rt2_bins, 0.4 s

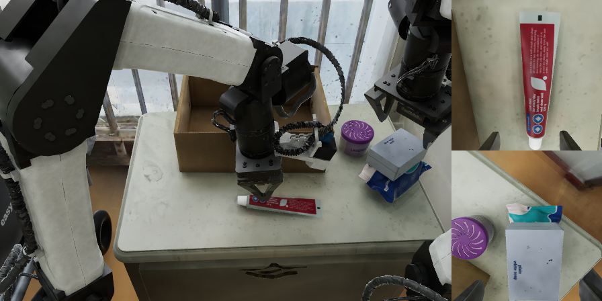R 275 -256 124, 11 -15 -98, -79 -61 0, 80. L 220 -24 57, 1 -15 -99, -100 5 -2, 50. Camera -197 26 550, 71 2 -71, 1 -100 -2

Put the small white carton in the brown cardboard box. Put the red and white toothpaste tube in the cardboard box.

0 127 128 129 128 129 128 37 129 127 128 128 129 127 119
